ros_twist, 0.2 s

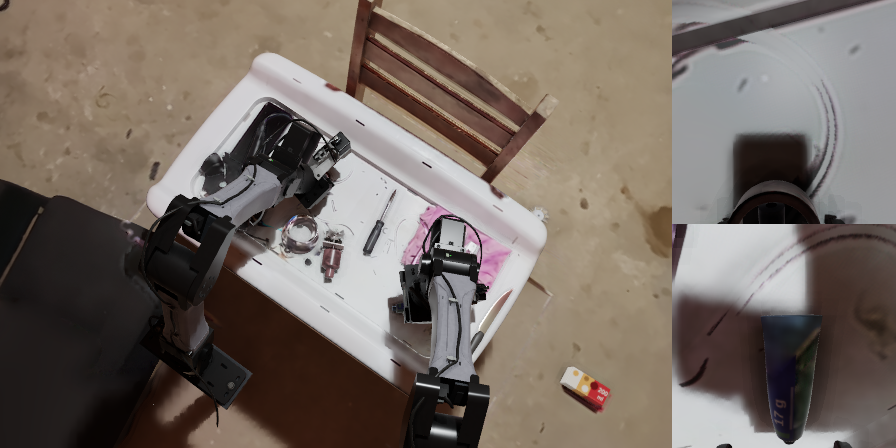R 315 -44 43, -13 14 -98, -77 -64 1, 47. L 420 243 17, 44 -12 -89, -27 -96 0, 44. Camera 66 -53 1228, 24 17 -96, 58 -82 0

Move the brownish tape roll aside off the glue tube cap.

right_twist: {linear: {x: 0.000, y: 0.000, z: 0.000}, angular: {x: 0.00, y: 0.00, z: 0.00}}
right_gripper: {position: 0.046}
left_twist: {linear: {x: 0.000, y: 0.000, z: 0.000}, angular: {x: 0.00, y: 0.00, z: 0.00}}
left_gripper: {position: 0.036}
